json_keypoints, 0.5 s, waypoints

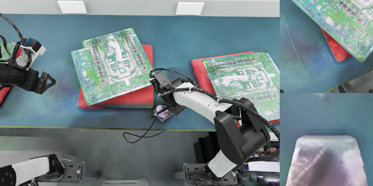R 301 -184 54, 27 -29 -92, -80 -59 -5, 65. L 289 315 288, 45 -22 -87, -42 -91 1, 91. Camera -17 -26 820, 43 1 -90, 2 -100 0
{"right": {"points": [268.2, -149.1, 164.3, 335.1, -158.8, 56.4, 266.6, -209.3, 52.1]}, "left": {"points": [235.4, 341.4, 391.7, 265.5, 265.1, 288.1, 312.5, 365.3, 287.1]}}

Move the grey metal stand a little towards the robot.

{"right": {"points": [263.7, -152.7, 161.5, 309.8, -178.5, 51.4, 273.6, -204.9, 51.5]}, "left": {"points": [235.4, 341.5, 391.7, 265.3, 264.8, 288.1, 312.7, 365.9, 287.1]}}
